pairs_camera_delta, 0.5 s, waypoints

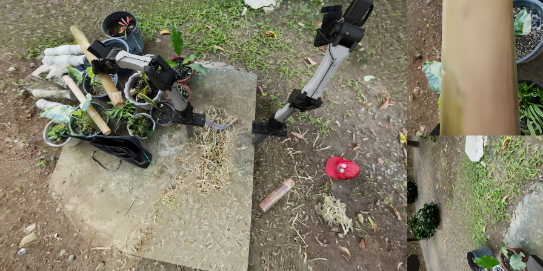R 493 -475 794, 1 -64 77, 14 76 63, 94. L -564 -350 1013, -71 4 70, 67 -25 70, 55. Camera 1578, 1 -28 -96

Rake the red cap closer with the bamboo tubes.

R: position x=+0 y=+0 z=+0 grip=+1 | L: position x=-7 y=-6 z=-12 rotation rx=+1.3 ry=-2.0 rz=-0.1 grip=-41
